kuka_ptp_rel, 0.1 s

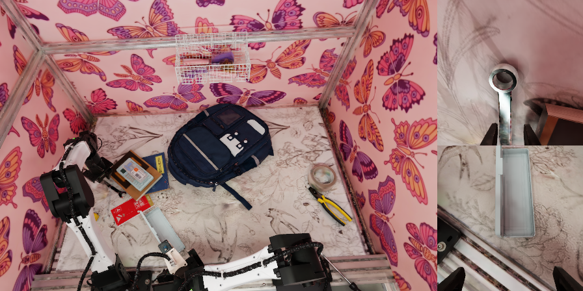R joints 98 104 73 -39 35 58, 42 104 102, 53 35 -77, 55 -83 -1, 86. L joints 17 128 99 -64 -5 -38, 392 433 19, -8 6 -99, 81 -58 -10, 25. Camera -96 -45 983, 54 -1 -84, -5 -100 -3

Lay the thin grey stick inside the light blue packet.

R: GRIP(85.6)
L: PTP_REL {A1 -0.06, A2 -0.05, A3 0.01, A4 -0.03, A5 0.01, A6 -0.04}
L: GRIP(24.6)
